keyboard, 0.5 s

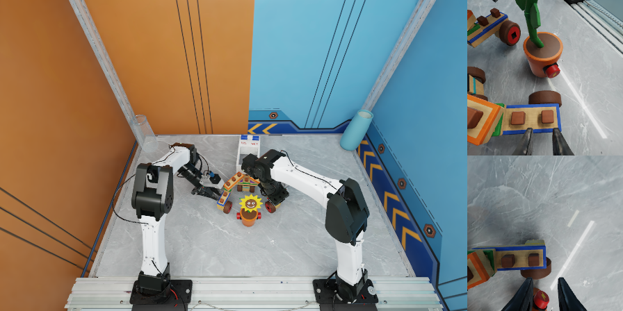R 159 754 425, 30 95 10, 51 -7 -86, 26. L -73 779 453, 70 62 -36, -45 -1 -89, 21. Camera 871, -1 76 65, 100 1 0

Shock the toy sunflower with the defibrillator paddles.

L> x1
